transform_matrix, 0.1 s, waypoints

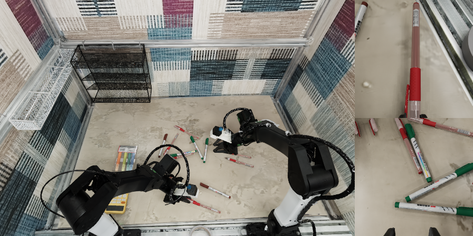R 336 -125 101, 8 73 -68, 99 -14 -3, 31. L 131 19 44, -27 -68 -69, -93 36 1, 12. Camera -113 56 880, 63 -1 -78, -3 -100 -1
right matrix: 0.120 0.989 0.080 0.336 0.668 -0.140 0.730 -0.125 0.734 -0.034 -0.678 0.101; gripper: 0.031
left matrix: -0.243 -0.933 -0.267 0.131 -0.643 0.361 -0.676 0.019 0.726 0.007 -0.687 0.044; gripper: 0.012

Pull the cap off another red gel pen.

right matrix: 0.073 0.996 0.059 0.322 0.669 -0.093 0.738 -0.111 0.740 -0.014 -0.673 0.108
left matrix: -0.180 -0.962 -0.206 0.174 -0.648 0.274 -0.711 0.019 0.740 0.005 -0.672 0.075; gripper: 0.000
